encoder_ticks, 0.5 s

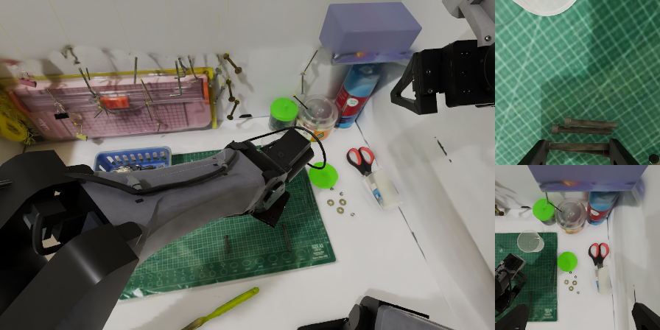R joints -25 76 96 -79 -13 -22, 279 -317 310, 55 0 -84, 0 -100 0, 92. L joints -54 116 79 -37 -5 -18, 267 -107 20, 24 -15 -96, -59 -81 -2, 54. Camera 50 -14 558, 50 -14 -85, -16 -98 6
1760,2911,3143,1146,1902,1801,92,1433,3364,2941,1626,1990,1846,54

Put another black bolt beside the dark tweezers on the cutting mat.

1760,2911,3143,1146,1902,1801,92,1433,3345,2979,1585,1991,1847,43
